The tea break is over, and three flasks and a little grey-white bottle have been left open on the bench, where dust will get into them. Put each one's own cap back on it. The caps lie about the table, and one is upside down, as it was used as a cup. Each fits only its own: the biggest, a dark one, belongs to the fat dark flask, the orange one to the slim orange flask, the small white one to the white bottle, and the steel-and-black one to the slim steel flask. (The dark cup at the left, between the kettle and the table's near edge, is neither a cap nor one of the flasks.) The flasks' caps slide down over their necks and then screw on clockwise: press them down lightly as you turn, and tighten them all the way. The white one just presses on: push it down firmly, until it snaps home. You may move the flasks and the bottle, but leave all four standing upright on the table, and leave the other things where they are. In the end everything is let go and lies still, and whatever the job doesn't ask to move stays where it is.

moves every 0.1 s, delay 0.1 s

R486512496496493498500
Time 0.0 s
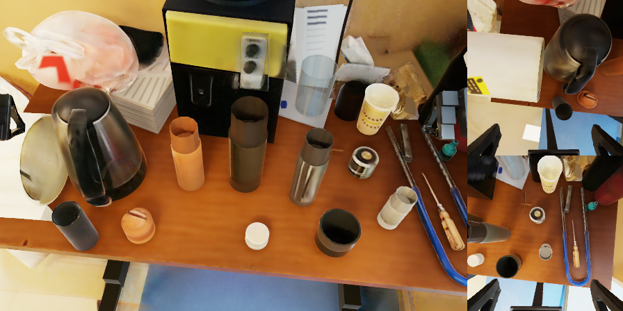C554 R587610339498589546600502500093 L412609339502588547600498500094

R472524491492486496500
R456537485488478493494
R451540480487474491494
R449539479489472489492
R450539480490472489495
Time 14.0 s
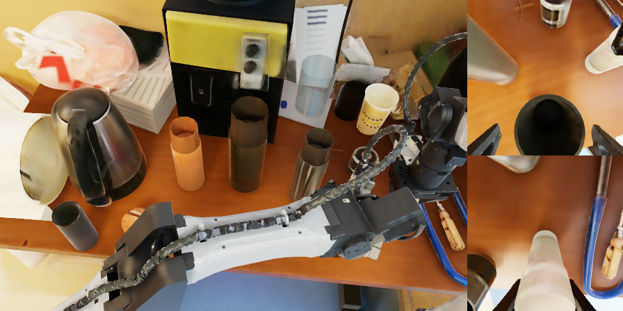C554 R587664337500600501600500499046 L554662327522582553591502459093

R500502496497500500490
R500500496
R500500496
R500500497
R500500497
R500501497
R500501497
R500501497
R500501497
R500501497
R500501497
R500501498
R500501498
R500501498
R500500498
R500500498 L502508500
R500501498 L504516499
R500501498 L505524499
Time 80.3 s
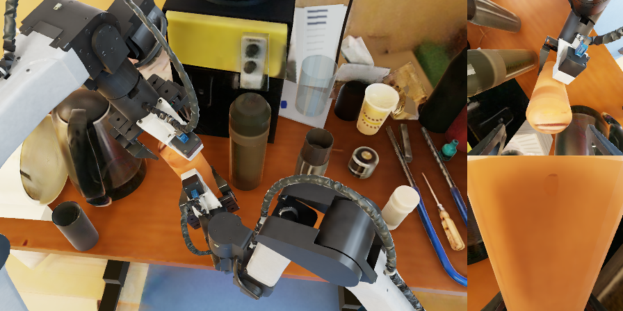C554 R483665356468501595591474531060 L477623344534593512434533433083

R489520534493513520490 L495502498497498501500
R497525525494510514490 L495502499
R501525518495508510490 L496501500
R502519511496506506490 L496500500
R501514507498504504490 L498500500
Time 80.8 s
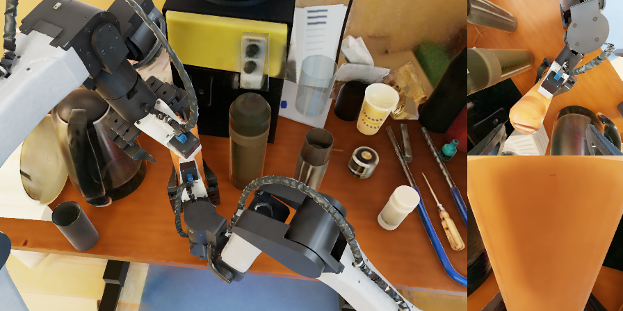C554 R478672365479501598598496521060 L476624344532594510434530431083

R500507506499503502490
R500505505
R500503504
R501504504
R500503504
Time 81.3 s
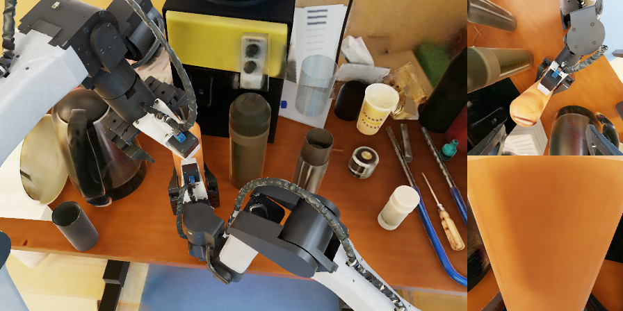C554 R478674366480501598598499520060 L476624344532594510435530430083

R500503504
R501503504
R500503504
R500503504
R501503503
R501503502
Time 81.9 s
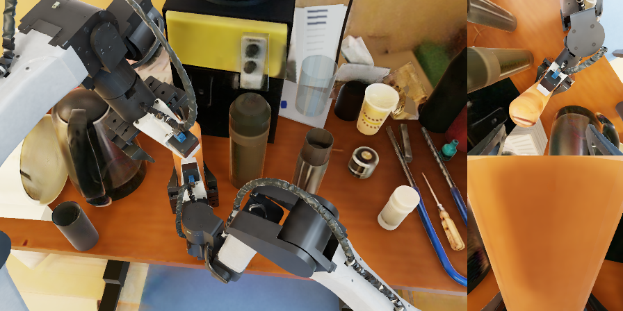C554 R478674367481500598598500519060 L476624344532594510435530430083

R501504501
R501503500
R501503500
R501503500
R501503500
R501503500
R501503500
R501503500
R501503500
R501503500499500499534
R501503500499500499534
R500503500499500499528
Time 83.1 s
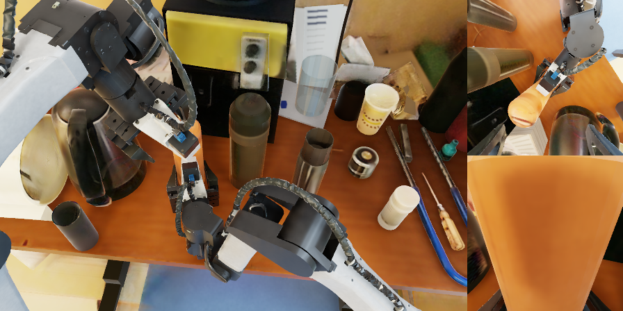C554 R478674367482501598598499518077 L476624344532594510435530430083

R499501499
R498500498
R498500498
R498499498
R501496485
R504493473
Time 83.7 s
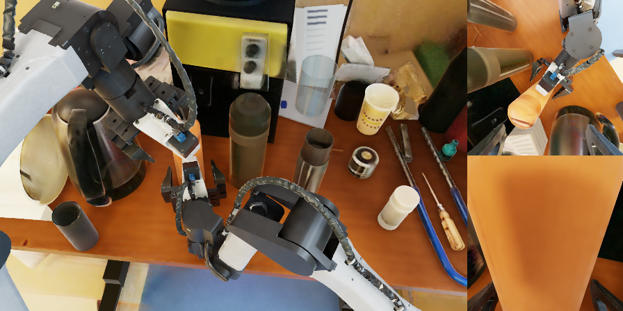C554 R479675367482502598598498518092 L476624344532594510435530430083

R504484460500497498500
R499469452501494496500
R495458452500488490500
R494452455500484486500
R498456458498480480500
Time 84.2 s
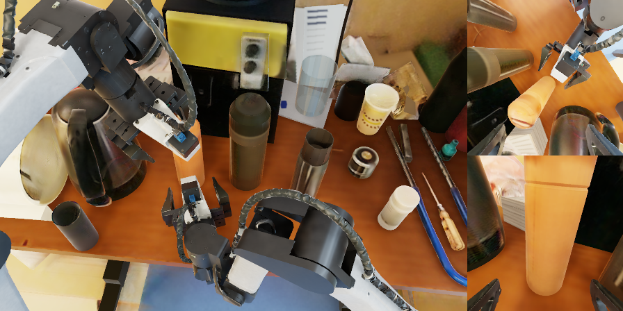C554 R481671352476506597596491525092 L476624344532594510435530430083

R501465457497476475500
R509482456495474471495
R515494456495473468495
R524507461493473466495
R531514465492474465500
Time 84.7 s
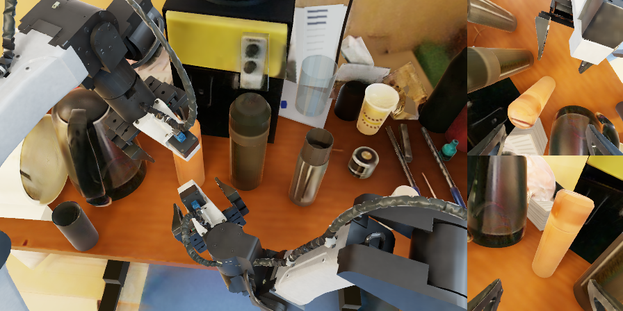C554 R486656337455520587581469549088 L476624344532594510435530430083

R540517475489475466500
R549520483487477466500
R554514494485480469500
R555508496483481471500
R551492500483483478500
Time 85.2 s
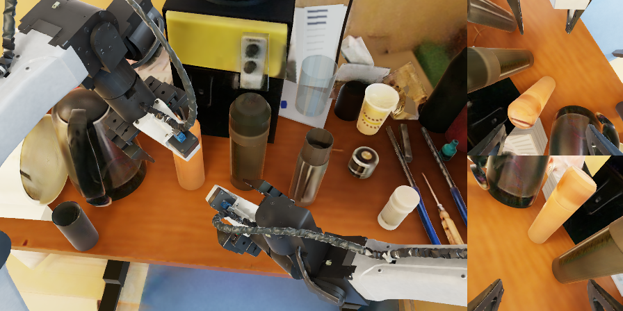C554 R504654333448546572555453569087 L476624344532594510435530430083

R544472501484484484500
R536453499487485491500
R532444496490485495500
R528441490493485497500
R527439487496486498500
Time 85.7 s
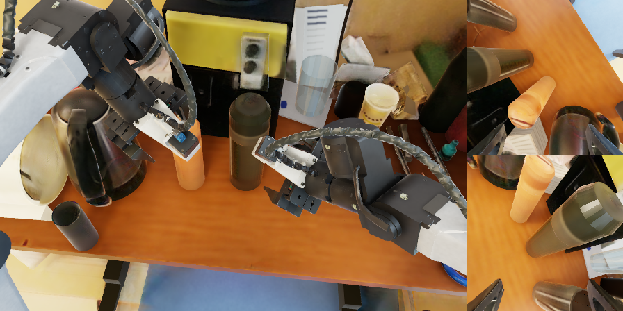C554 R523635341450560563545456578087 L476624344532594510435530430083

R524437483498486498500
R523435482501487498500
R522440486502487495500
R521449490502488492500
R522474506498489486500
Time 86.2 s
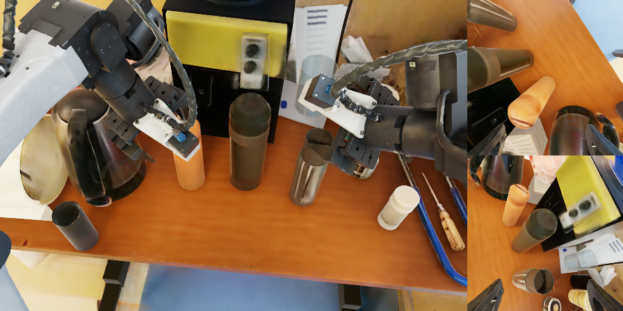C554 R535605342446557562538451578087 L476624344532594510435530430083

R523496518495490481500
R526525531490491477500
R527542537487492475500
R529556536485492475500
R531560534485493476500
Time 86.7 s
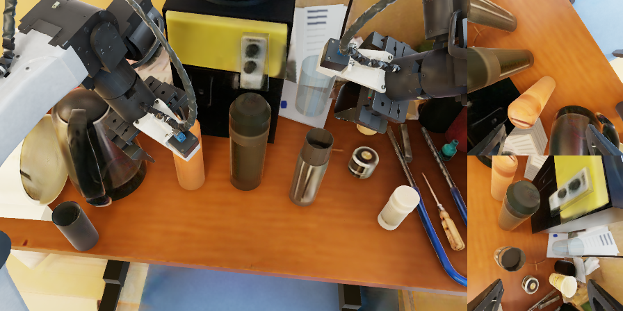C554 R546606356459573554522451584087 L476624344532594510435530430083

R534563529485493478500
R536563526485493479500
R537565521484493480500
R537566517484493481500
R538567511482492483500
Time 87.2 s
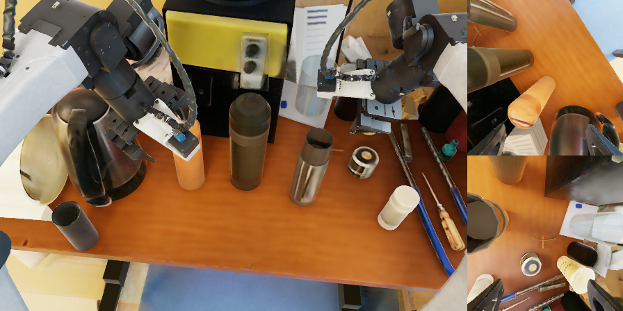C554 R560634369480592533508468594087 L476624344532594510435530430083

R540568507481492484500
R539566501481491486500
R538564496481491487500
R529549493484491490500
R522537492487492493500
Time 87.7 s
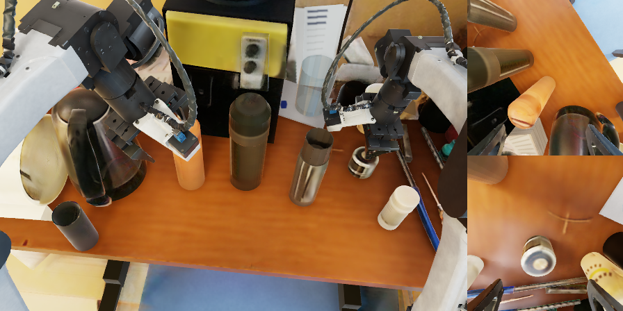C554 R575662373496600509498491600087 L476624344532594510435530430083

R512520493492494496500
R506507494495495498500
R502502495497496500500
R501501495497497501500
R500501495497498501500
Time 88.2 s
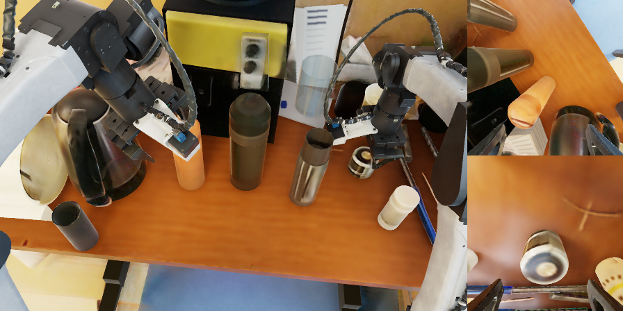C554 R579668372502600502493498600087 L476624344532594510435530430083

R500501495497498501500
R500501495497498501500
R500502495497499501500
R499502495497500501500
R499502496
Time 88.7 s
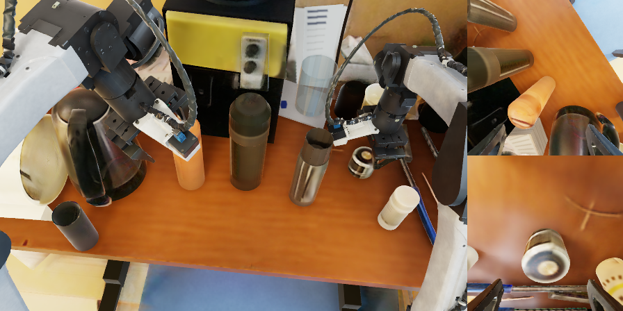C554 R580668372502600501491499600087 L476624344532594510435530430083

R498501498
hold
hold
hold
hold
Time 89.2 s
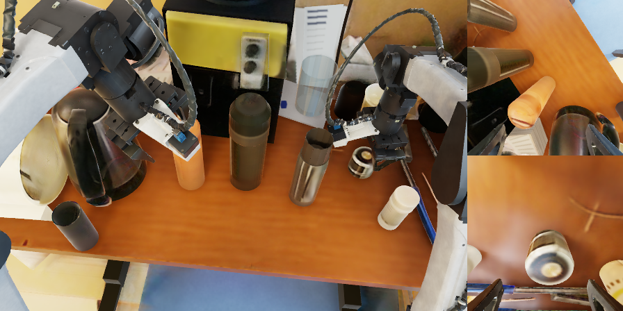C554 R580669371501600499491501600087 L476624344532594510435530430083

hold
R499506502 L511506498505501500500
R498513504 L522511496511502500500
R498520506 L534517493517501499500
R498526507 L543513493523500496500
R499526505 L548510501528494491505
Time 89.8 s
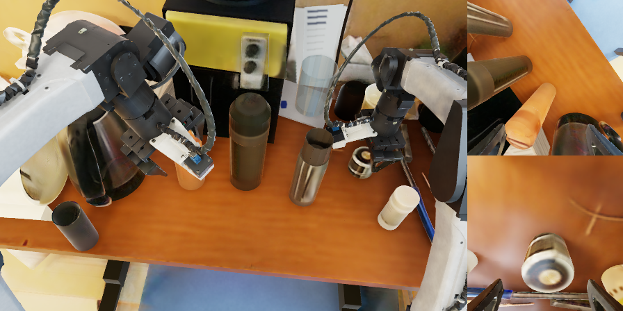C554 R579672372501600498491502600087 L483631340531594513431531434083

R499526502 L551510508530489487505
R499519501 L555514514529482482505
R499514502 L558514519529477478500
R499508502502500500488 L558513522527471472500
R499506501501500500488 L557511524526467468500
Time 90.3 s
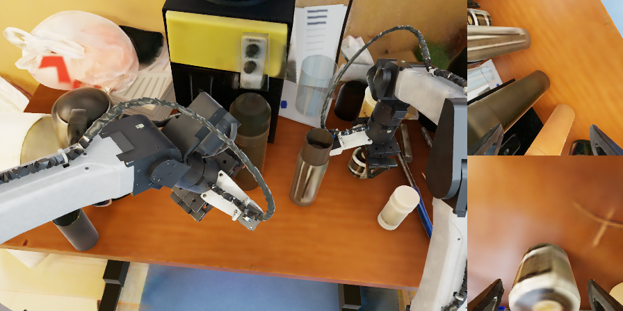C554 R579678372501600499491501600084 L501645335537584539441554440089

R499506499500500500483 L554513524522464462500
R499506498500500500489 L550518523518462459500
R499506498500500500460 L544516519514460452500
R499505498500500500460 L540509517512460446500
R502488497500500501460 L537501516509461438500
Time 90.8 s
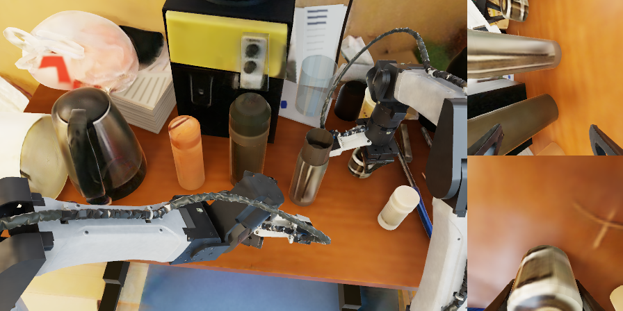C554 R579679372501600499491501600057 L520662336542562567487577437089

R505474494501501502460 L534496516507463433500
R509452484502501505460 L529491517503467427500
R512431475503501508490 L525488516500470422500
R507412468507499509490 L521482516499476421500
R498405463509496510490 L520476516498480421500
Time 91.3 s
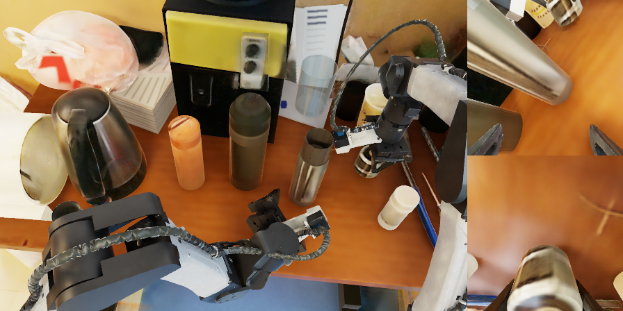C554 R582671368496600499494501600057 L533674341544531584560560447089

R480410460509490510490 L510481511498486436500
R468418458508485510490 L504482507499490448500
R458423460510480510490 L499480503500493464500
R451425461512476509490 L498479501501495476500
R450427461515474509490 L497481499502496485500
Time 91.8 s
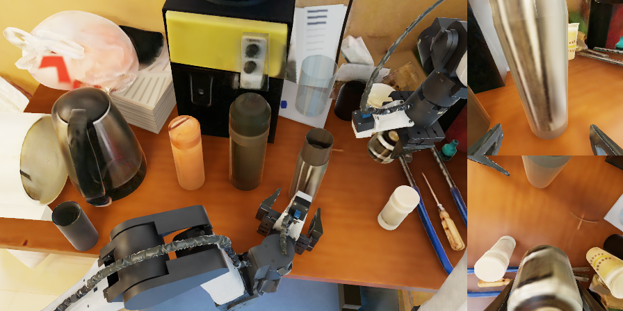C554 R575640356484598511482487598057 L538673345544508590589511456089

R452429461516474508490 L497485499502497490500
R463442466514478507490 L497488498502497492500
R472454472512482505490 L497490498502497494500
R484472481508488503490 L498492498502498496500
R491482488505493502490 L499496498
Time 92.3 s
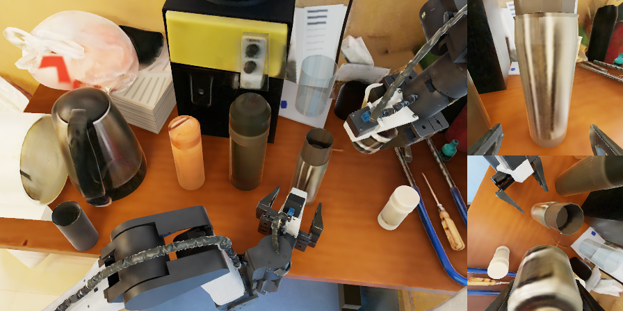C554 R560620346473594520459469586057 L538670345542502591591502458089

R495487493504496502490
R496487495504497501490
R497487495505498501490 L500502500
R497487496505498501490 L500503500
R497488496504498501490 L500503500
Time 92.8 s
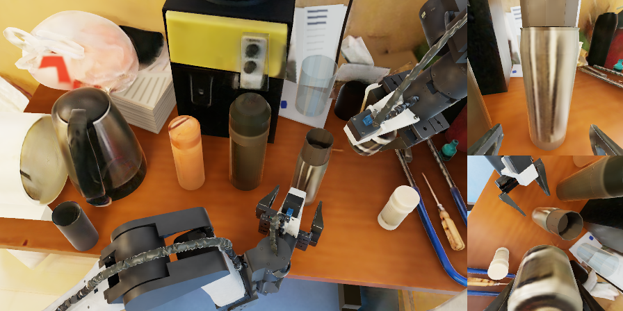C554 R559619344471594520456469584057 L537668344541500591591500459089

R497490497503499501490 L500503500
R498495498 L500503500
L500503500
L500503500
L500502500
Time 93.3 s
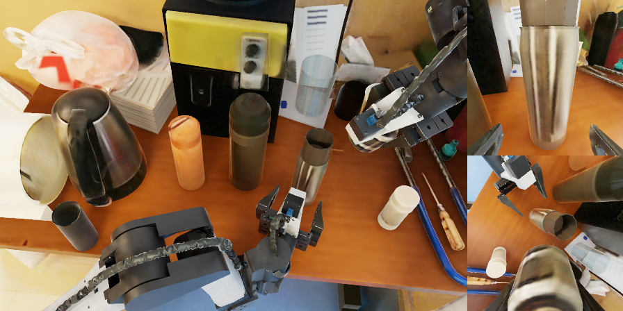C554 R558616343470593523455465582057 L537668344541500591591501459089

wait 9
L504502506
L509504512
L514504520
L516503526
L513501529
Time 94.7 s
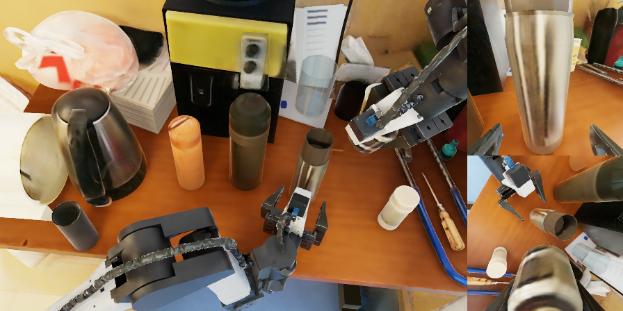C554 R558616343470593523455465582057 L541670347541501591591501459089

L511500528
L508501519
L507501512
L505501507499502500491
L504500505500501499491
